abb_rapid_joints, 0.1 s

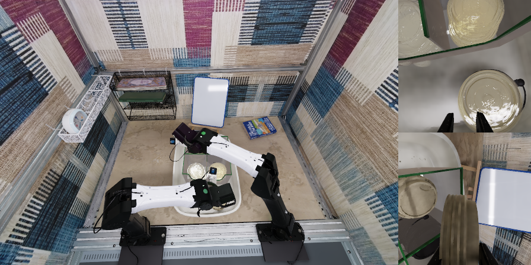R joints 56 123 123 -60 38 -42, 380 57 225, 73 -2 -69, 69 -5 73, 29. L joints -78 91 67 -51 -27 -59, 145 2 126, 47 -12 -87, -26 -97 -1, 25. Camera -138 43 891, 64 0 -77, -3 -100 -2
T_ROB_R: MoveAbsJ [55.6,122.6,122.8,-59.7,38.4,-41.8], vmax, fine, tool0;
T_ROB_R: g_MoveTo 29.0;
T_ROB_L: MoveAbsJ [-77.8,91.0,66.6,-51.4,-27.0,-59.4], vmax, fine, tool0;
T_ROB_L: g_MoveTo 24.8;

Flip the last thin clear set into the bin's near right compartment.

T_ROB_R: MoveAbsJ [55.3,122.1,116.8,-54.3,37.9,-42.0], vmax, fine, tool0;
T_ROB_R: g_MoveTo 14.7;
T_ROB_L: MoveAbsJ [-76.9,91.1,62.9,-47.0,-27.1,-58.5], vmax, fine, tool0;
T_ROB_L: g_MoveTo 25.3;
